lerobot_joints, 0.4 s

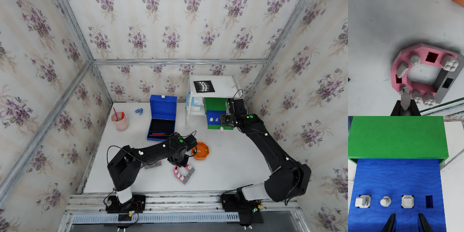R joints 12 83 78 -45 10 11, 386 -249 235, 65 -4 -76, -6 -100 0, 26. L joints -56 102 76 -61 2 -34, 181 24 83, 1 -6 -100, -39 -92 5, 10. Camera -119 65 882, 63 -2 -77, -1 -100 1
{"right_j1.pos": 11.9, "right_j2.pos": 83.2, "right_j3.pos": 77.9, "right_j4.pos": -45.1, "right_j5.pos": 9.9, "right_j6.pos": 11.3, "right_grip.pos": 28, "left_j1.pos": -56.2, "left_j2.pos": 102.1, "left_j3.pos": 76.5, "left_j4.pos": -61.4, "left_j5.pos": 1.6, "left_j6.pos": -33.6, "left_grip.pos": 10}

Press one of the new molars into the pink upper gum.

{"right_j1.pos": 11.8, "right_j2.pos": 83.4, "right_j3.pos": 77.9, "right_j4.pos": -45.1, "right_j5.pos": 10.1, "right_j6.pos": 11.3, "right_grip.pos": 27, "left_j1.pos": -56.2, "left_j2.pos": 103.0, "left_j3.pos": 76.2, "left_j4.pos": -63.7, "left_j5.pos": 0.9, "left_j6.pos": -34.0, "left_grip.pos": 5}
